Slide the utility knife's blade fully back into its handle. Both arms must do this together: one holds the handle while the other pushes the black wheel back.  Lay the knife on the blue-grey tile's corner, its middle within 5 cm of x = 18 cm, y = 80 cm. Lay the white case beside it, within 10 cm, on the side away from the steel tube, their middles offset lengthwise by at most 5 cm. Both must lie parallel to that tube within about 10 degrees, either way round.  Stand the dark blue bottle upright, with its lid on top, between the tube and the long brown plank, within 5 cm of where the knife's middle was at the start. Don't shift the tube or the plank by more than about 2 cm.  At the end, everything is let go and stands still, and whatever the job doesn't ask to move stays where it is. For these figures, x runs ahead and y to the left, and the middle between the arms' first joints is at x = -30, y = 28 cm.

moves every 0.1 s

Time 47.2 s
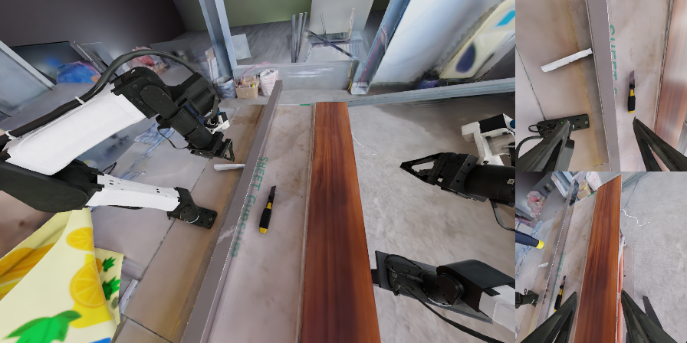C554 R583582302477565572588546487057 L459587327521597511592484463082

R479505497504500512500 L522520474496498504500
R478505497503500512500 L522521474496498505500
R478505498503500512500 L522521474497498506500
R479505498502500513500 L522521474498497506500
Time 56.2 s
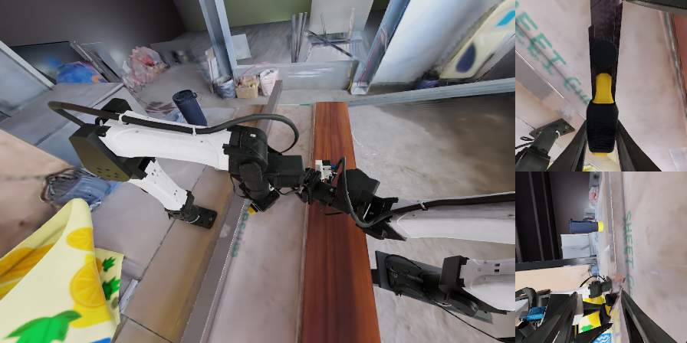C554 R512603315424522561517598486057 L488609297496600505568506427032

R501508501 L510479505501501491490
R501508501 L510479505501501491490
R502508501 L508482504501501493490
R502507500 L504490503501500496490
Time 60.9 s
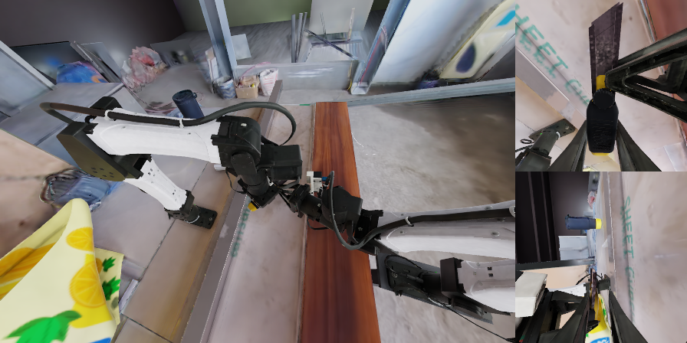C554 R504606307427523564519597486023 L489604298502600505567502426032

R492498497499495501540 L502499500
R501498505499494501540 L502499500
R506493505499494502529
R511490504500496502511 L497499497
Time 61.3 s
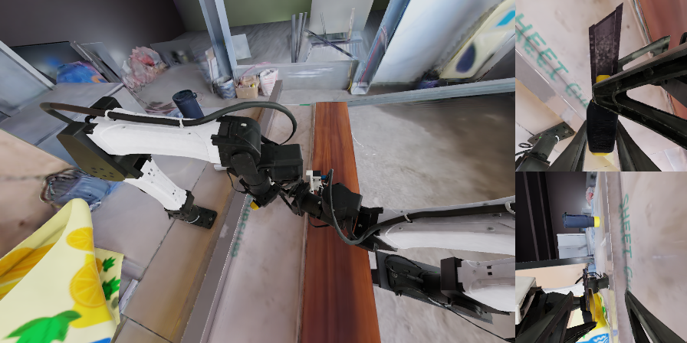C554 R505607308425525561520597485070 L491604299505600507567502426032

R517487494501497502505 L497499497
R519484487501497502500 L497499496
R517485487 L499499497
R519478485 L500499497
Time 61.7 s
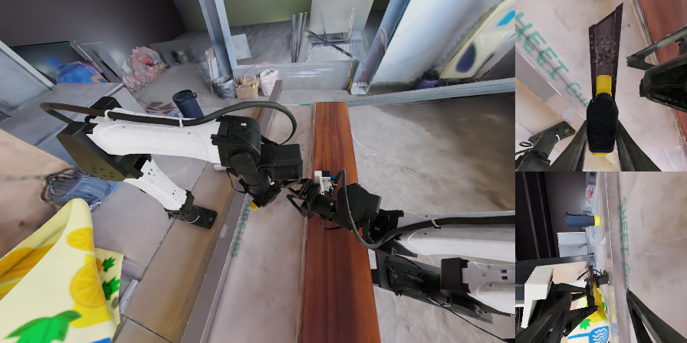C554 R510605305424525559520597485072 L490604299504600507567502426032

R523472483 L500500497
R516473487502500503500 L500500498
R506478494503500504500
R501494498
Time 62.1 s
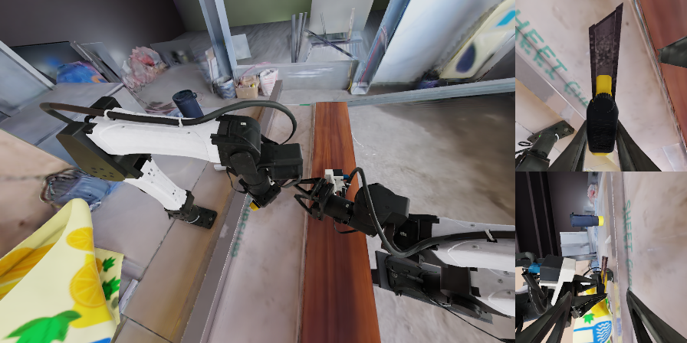C554 R515598301423523560518597486072 L490604299504600505567501426032

R501499499
R501499499
R501498499
R501498499
R501497499
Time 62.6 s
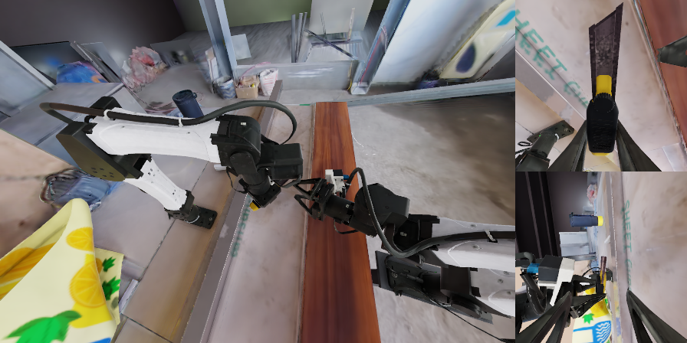C554 R516598301423524559519597485072 L491604298504600505567501426032

R500497499
R500498499
hold
hold
R508497500502500496500 L495502510500498500490
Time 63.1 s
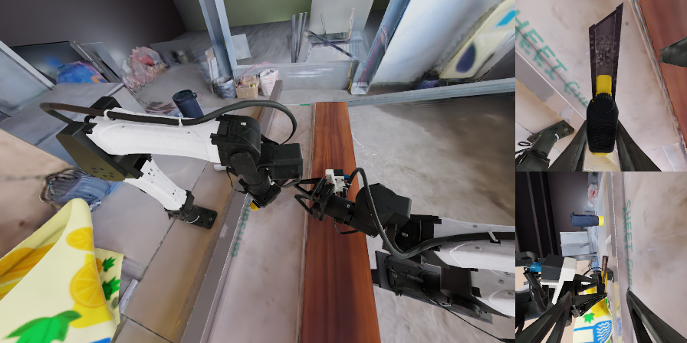C554 R516598301423524559519597485072 L491604299504600505567501426032

R516495501503501493500 L491504520500496500490
R526488503507501490519 L484506533500494501490
R532485505509501487519 L479507539500492501490
R523488506508501491509 L484503527500495499490
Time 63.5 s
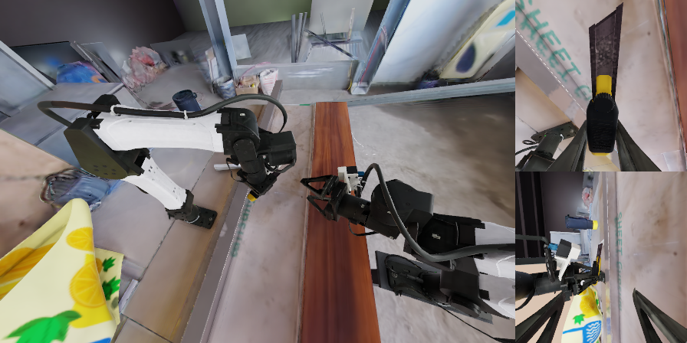C554 R523597300427532561530594488090 L487606307501600505573503431032

R518488505508500492500 L484503526500495498490
R519493504506499490500 L482504529500494499490
R523489505506500490500 L478506537500492500490
R522481506507499491500 L477506539500491499490
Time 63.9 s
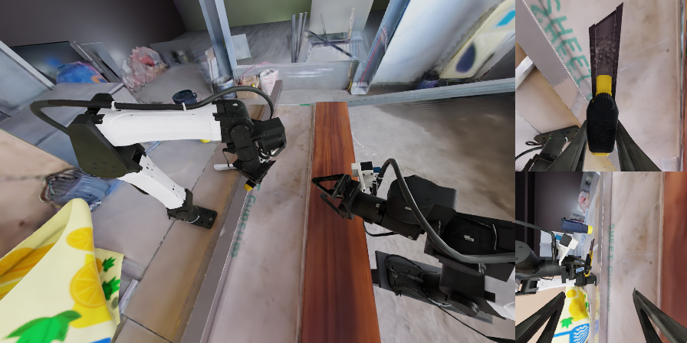C554 R533596300433539564544590491090 L483607319501600505579502439032

R520479506508499491500 L478506538500492499490
R518475507508499492500 L477506537500492499490
R517472507508499492500 L478507537500492499490
R518473507508499492500 L478507536500492499490
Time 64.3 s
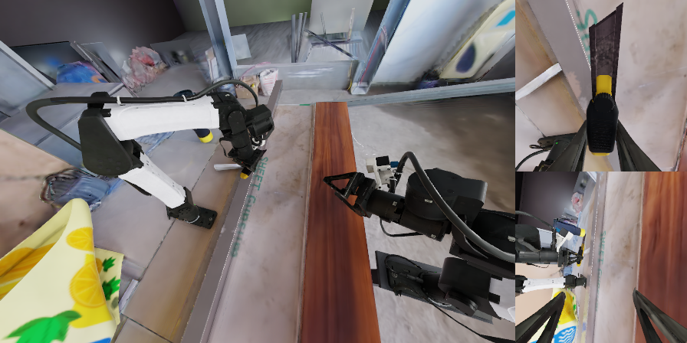C554 R541594300440545566556583494090 L477608334501600506586502450032

R519473507508499492500 L478507536500492500490
R520473506507499492500 L478509535499493500490
R519473506507499492500 L478511536499493501490
R519473507507499492500 L480512536499493501490
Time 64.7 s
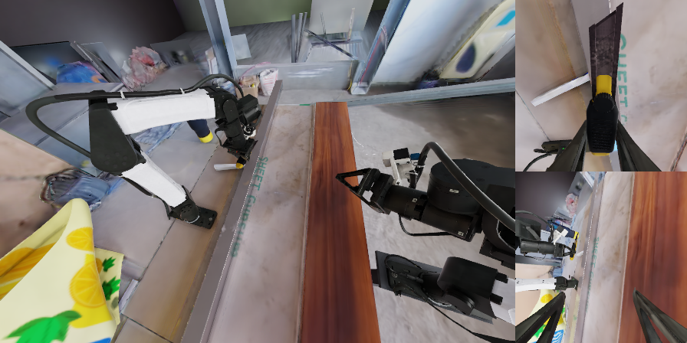C554 R550591301447551568566575496090 L470610346501600506592502460032

R519474507506499492500 L481512537499494501490
R520475506506499492500 L483510539499494500490
R520475506506499492500 L485507540500495499490
R520475506505500492500 L485507540500495499490
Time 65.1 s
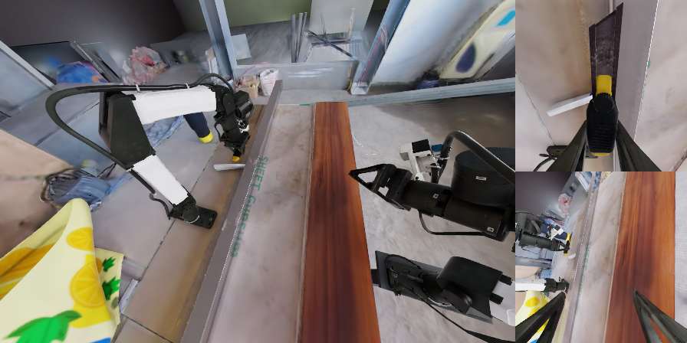C554 R557589301453555569573568496090 L464613358499600505595502468032

R520475506505500491500 L485507540500496499490
R520475506505500491500 L485507541500496499490
R521475506504500491500 L485507541
R522475506504500492500 L485507541501498499490
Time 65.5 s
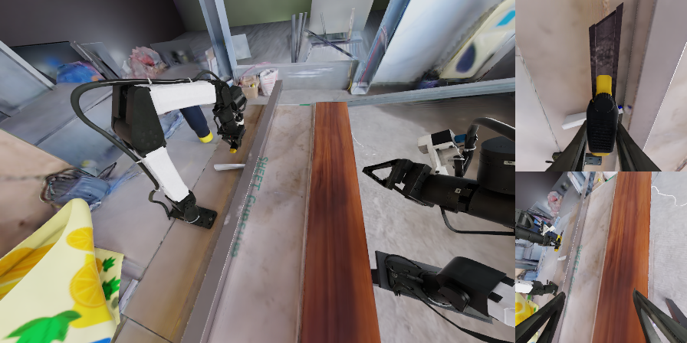C554 R567585302464561571582557493090 L458615373499600505597502474032

R521476506504500492500 L485507541501498499490
R521477506503500492500 L484508541
R521477506502500492500 L483508541500499499490
R521478507502501492500 L483508540
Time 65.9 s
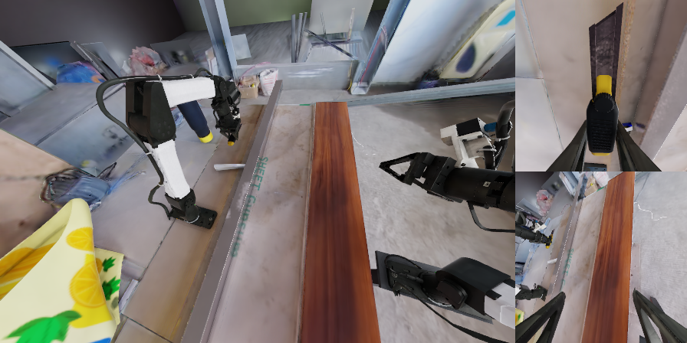C554 R576581302473564572587548491090 L453617387499600506597502478032

R520479506501500492500 L483508539500500499490
R520481506500500492500 L483509538
R520481507500501492500 L482509537
R521481507500501492500 L483516535
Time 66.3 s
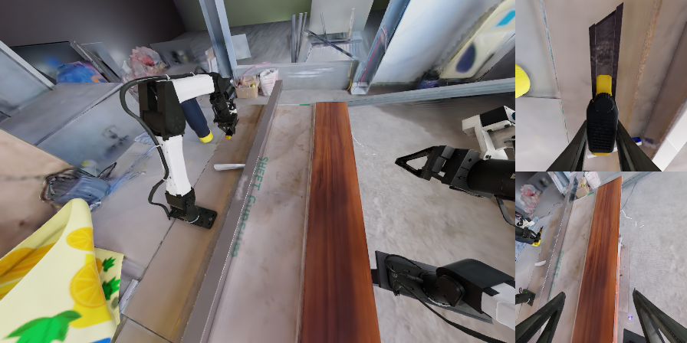C554 R583579302481568571591540487090 L448618399500600506598502479032

R523481507499501492500 L484523534
R522481507499501493500 L486526529
R521481508499501493500 L491531518
R523481507499501493500 L496533509
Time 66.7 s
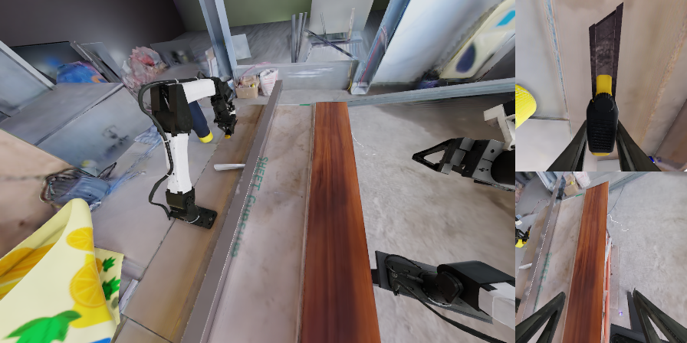C554 R592575302492573568594529481090 L444626410500600508598502478032

R520483507499500494500 L499528502
R515485507499499495500 L498527493496500500490
R510487507500499497500 L497525492495500500490
R509487507500499498500 L497523493496500500490
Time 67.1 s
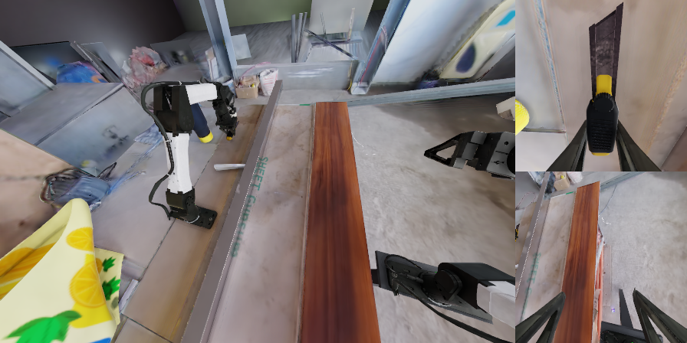C554 R598574303498576565595521478090 L444631411500600508597502477032

R507487506 L497521493497500500490
R505488506501500500500 L497519493496500500490
R502490505 L497516492496500500490
R502490506 L497514493497500500490
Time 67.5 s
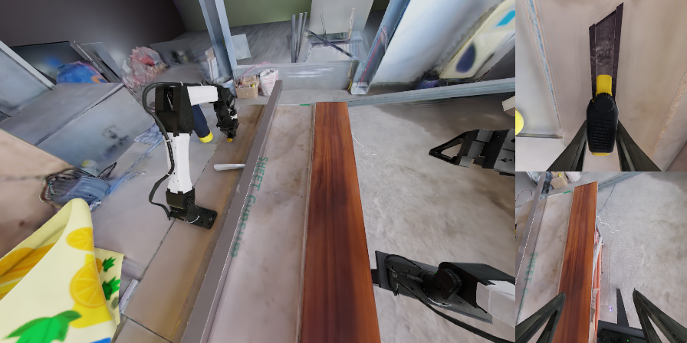C554 R599573303499577564596519478090 L444633411500600508597502477032

R502490506 L497512493497500500518
R501490506 L497512493497500500518
R499491505 L497511494497500500516
R499491505 L497511494497499500500
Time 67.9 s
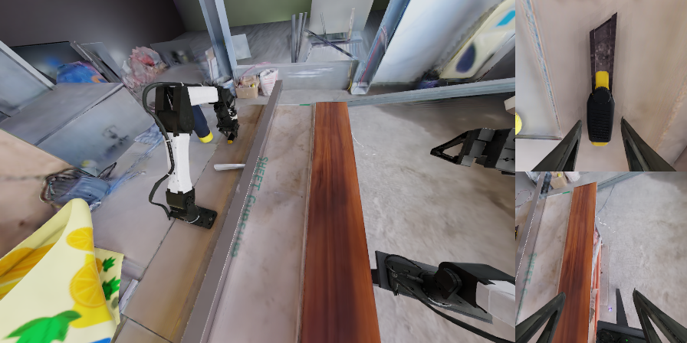C554 R600573303500577564596519478090 L444634410500600508597502477049

R499491505 L498509494497499500500
R499491505 L498507496
R499493504 L498505498
R499496503 L498492499
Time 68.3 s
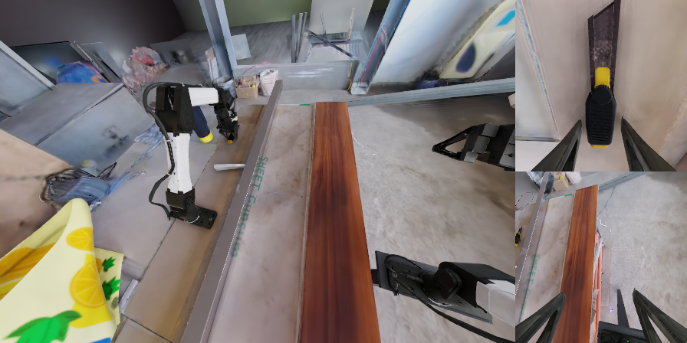C554 R600571304499576565595520478090 L444636409500600506597501477049

R500498502 L499479499
L501478502
L503470509504500498500
L503467509505500498500
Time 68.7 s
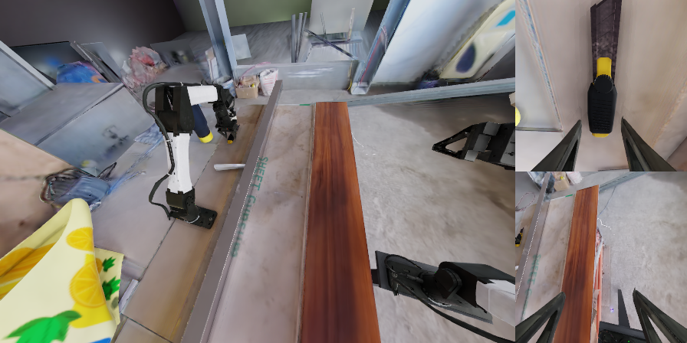C554 R600571304498576565595521478090 L443633407500600502597501478050

L502465508505500499500
L502466509505500499500
L503466510506500499500
L503469510506500499500
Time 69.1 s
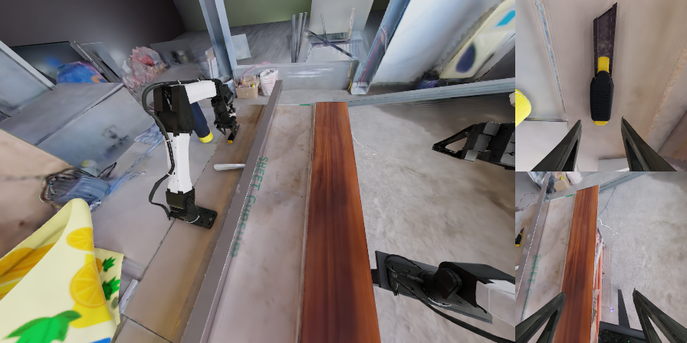C554 R600571304498576565595521478090 L443628408500600501597501478050

L502472508505500499500
L502473507505500499500
L502473507505500499500
L502474507505500499500
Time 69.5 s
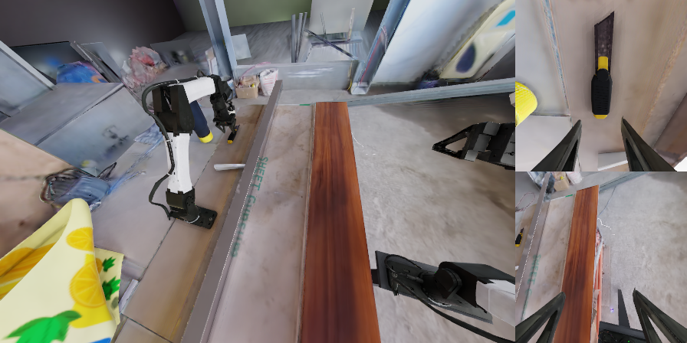C554 R600571304498576565595521478090 L443624408500600501597501478050

L502476507506500499500
L502480506505500499500
L501481505505500499500
L501481505505500499500
L501481505505500499500
L501481504504500499500
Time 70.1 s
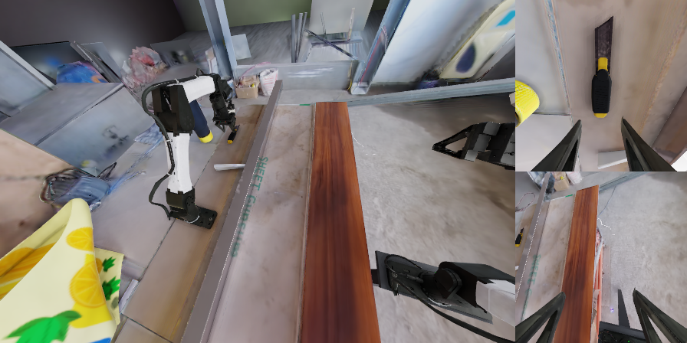C554 R600571304498576565595521478090 L443623408500600502597501478050

L501482505505500499500
L501484505504500499500
L501488502503500499500
L501492502
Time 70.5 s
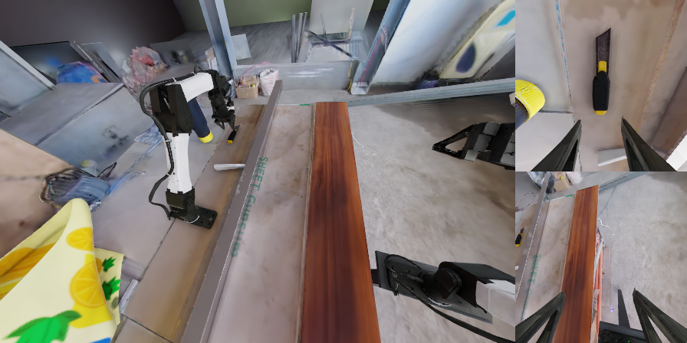C554 R600571304498576565595521478090 L444620409501600505597501478050

L500496500
hold
L500502499
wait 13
L499495494
L498489489
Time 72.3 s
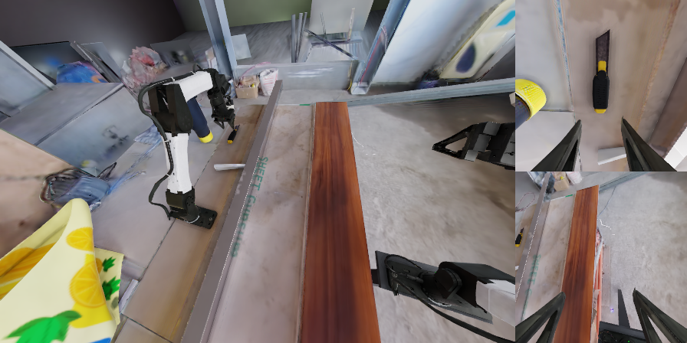C554 R600571304498576565595521478090 L444619409501600506597500478050

L497480482500501500540
L497473479501501500540
L497461470501501500520
L496455462
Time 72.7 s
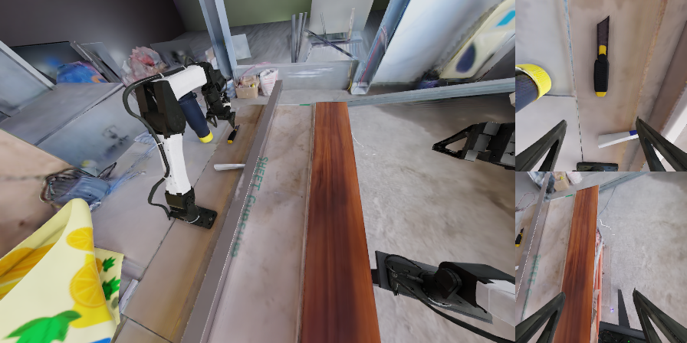C554 R600571304498576565595521478090 L442611403501600505597500478090

L496451458501502499500
L496450458502502498500
L492454460504500494500
L488459461505498490500
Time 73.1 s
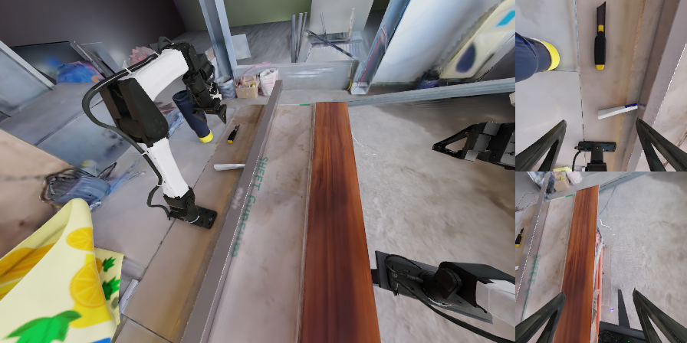C554 R600571304498576565595521478090 L439594389503600507597499478090

L482470469507495485500
L478479476509493482500
L479491486511493481500
L482498489511493480500
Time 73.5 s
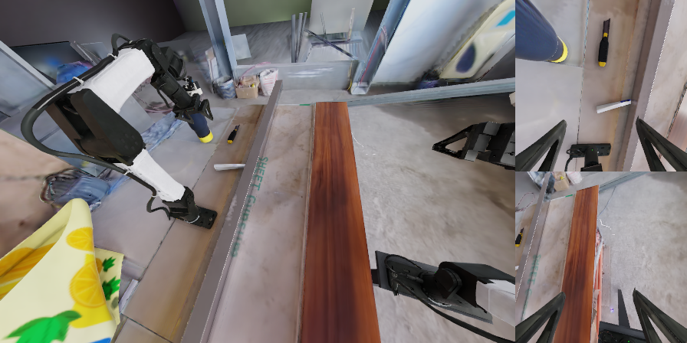C554 R600571304498576565595521478090 L428584380520595524598483488090

L483503494512494480500
L484505497514495481500
L485507500516497482500
L486509500517498483500
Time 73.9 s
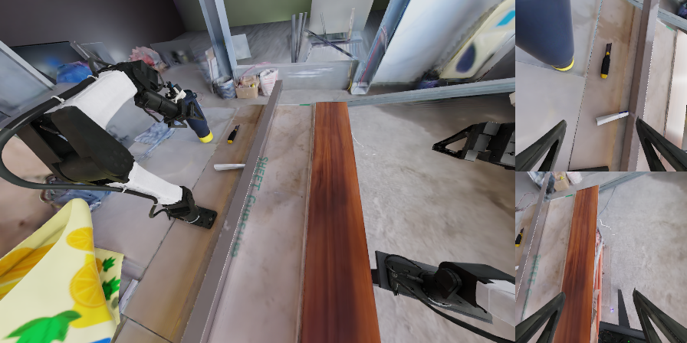C554 R600571304498576565595521478091 L420585380531585542595469493090

L485512502518500484500
L485514504519501485500
L485516506520503487500
L486516506521504489500
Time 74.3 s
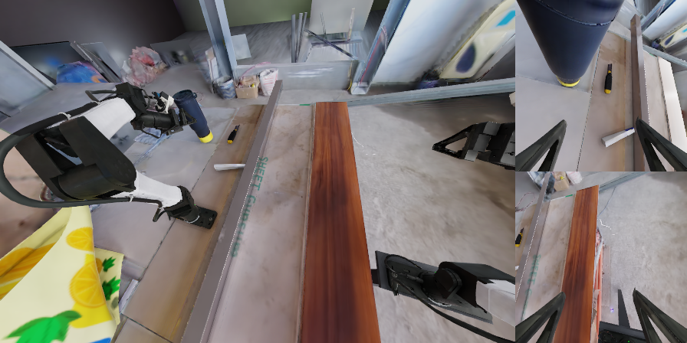C554 R600571304498576565595521478091 L409590384538565566591459489090

L486517506522506491500
L487517506522508492500
L487518506521510493500
L487522506520511494500
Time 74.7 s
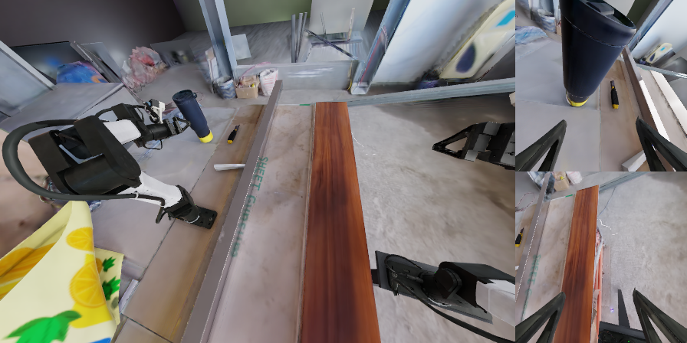C554 R600571304498576565595521478091 L401593387540545580589462476090

L488526506518512495500
L488527505518513496500
L488526505518515498500
L487527504517516499500
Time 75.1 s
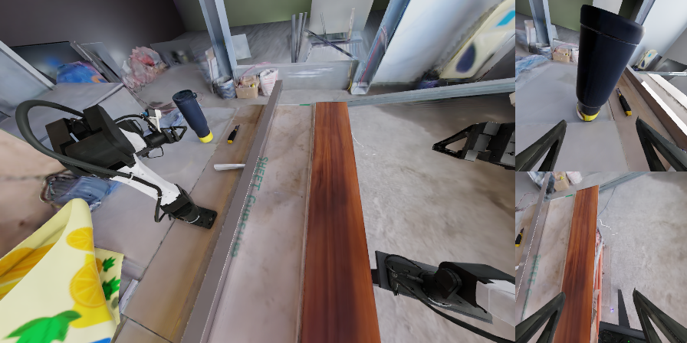C554 R600571304498576565595521478091 L391599393548522585587474458090

L488528504517517500500
L488527505517518501500
L490526507515518502500
L491521509514517502500
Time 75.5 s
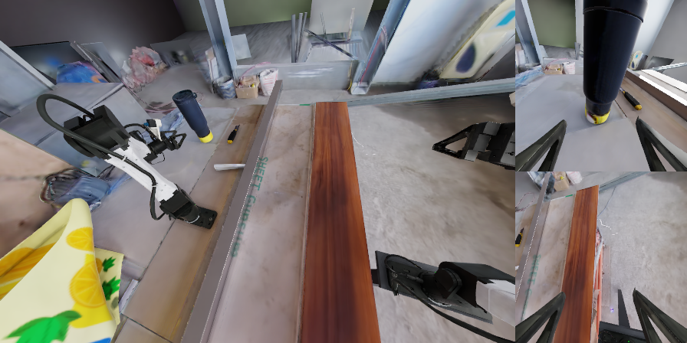C554 R600571304498576565595521478091 L385608396559509580581488442090

L494518508513515503500
L498515504507511500500
L501516503501509497500
L502515504500507497500
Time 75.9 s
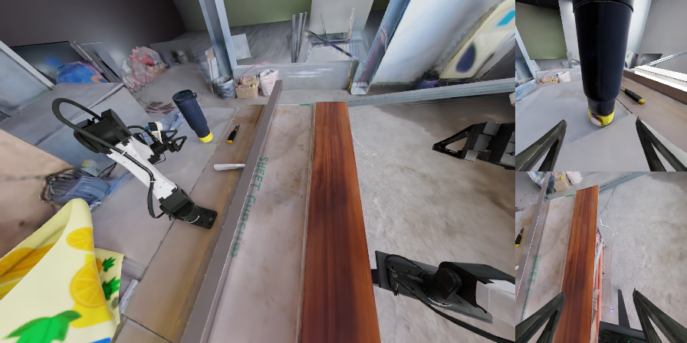C554 R600571304498576565595521478091 L384611398567503575575498433090

L501516506500506498500
L502516506500505498500
L503515506500505498500
L504515507499505498500
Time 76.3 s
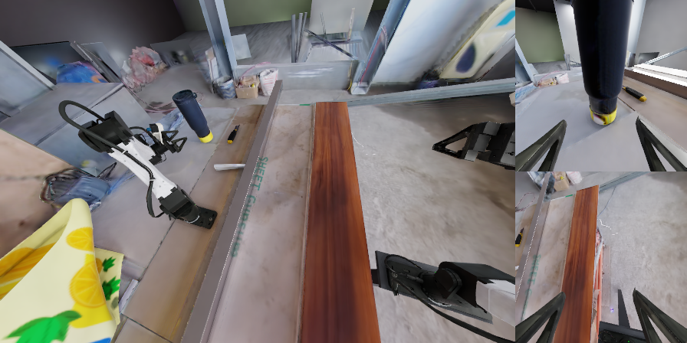C554 R600571304498576565595521478091 L383613399569502573573501431090

L505517507498505497500
L505515506499504498500
L506513504499504498500
L506511503498504497500
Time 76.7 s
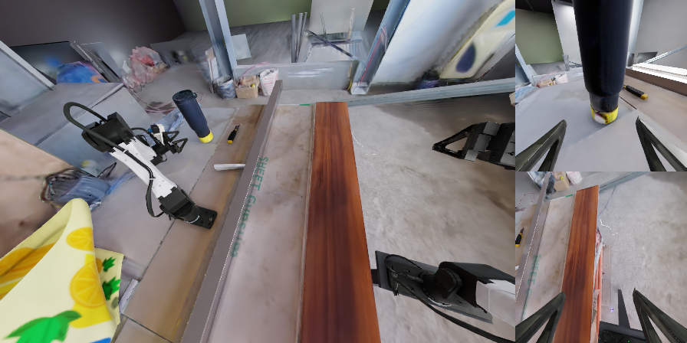C554 R600571304498576565595521478091 L383615400570501572572502430090

L506510503497503497500
L505510503497503497500
L506510503497503497500
L505508502498502498500
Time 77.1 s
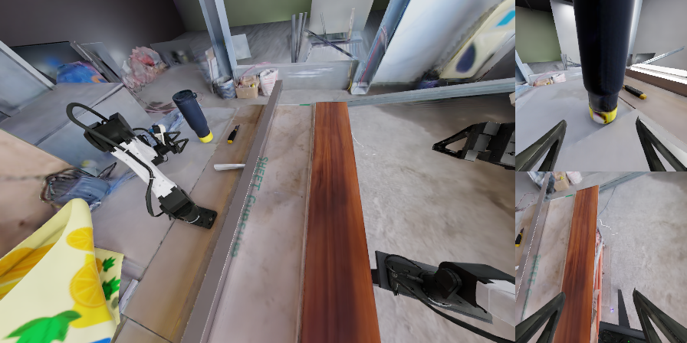C554 R600571304498576565595521478091 L383616400571501570570499429090

L503505501
hold
hold
hold
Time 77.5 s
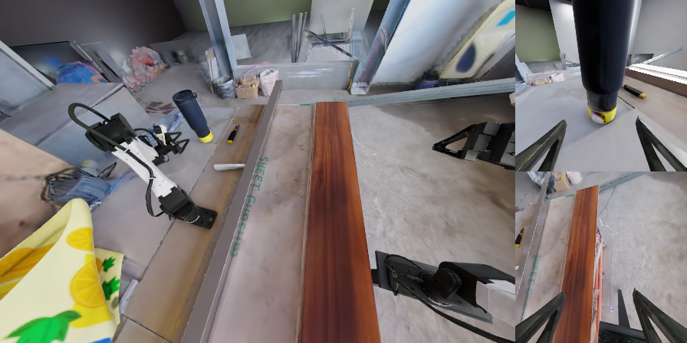C554 R600571304498576565595521478091 L384617401572501570570498428090

hold
L504502505500502500500
L508504510500504500500
L517506519500507500500
L523508525500509500500
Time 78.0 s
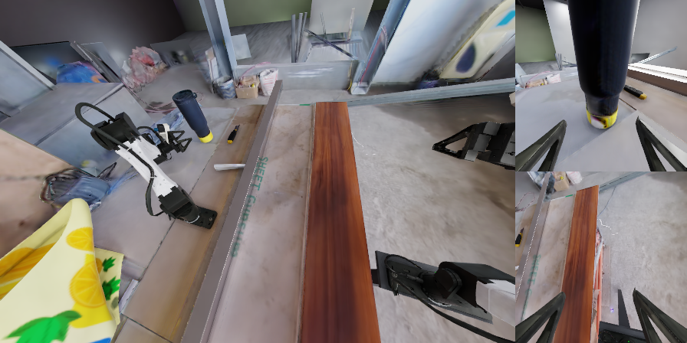C554 R600571304498576565595521478091 L388619405576501565565499424090

L521507522499508500500
L520505518499507499500
L516501516500506500500
L515500515500505500500
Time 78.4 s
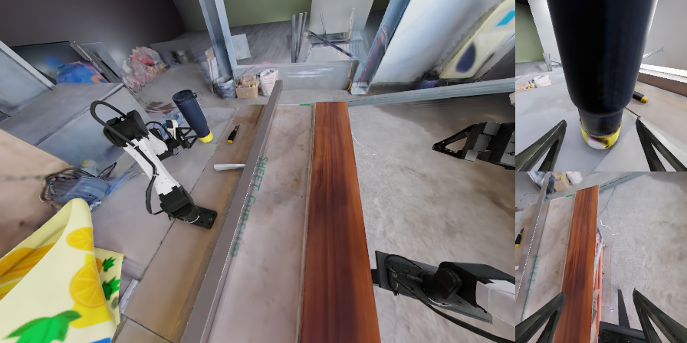C554 R600571304498576565595521478091 L395620412582501558558498418090

L514500512500505500500
L511501509500503500500
L508501507499502500500
L507501506499502500500
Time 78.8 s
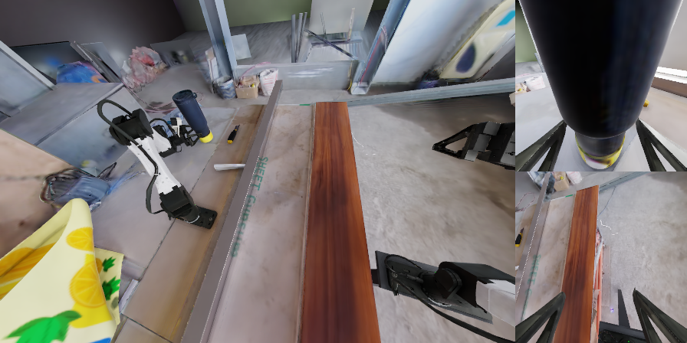C554 R600571304498576565595521478091 L399620415584501554554497416090

L506500506
L506500506502502501500
L506501506
L505501505501501501500
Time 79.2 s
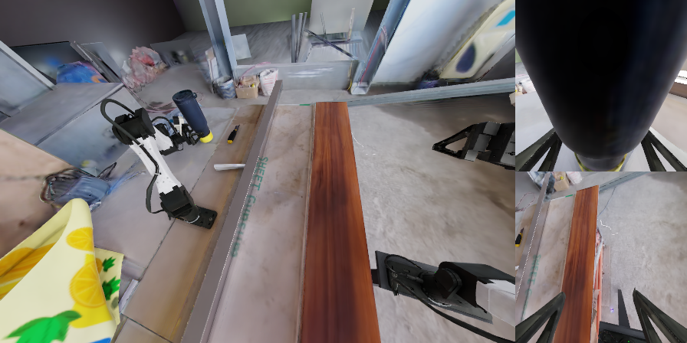C554 R600571304498576565595521478091 L401620416586501552552498414090

L503501503
L501500502
L499499502
L499499502
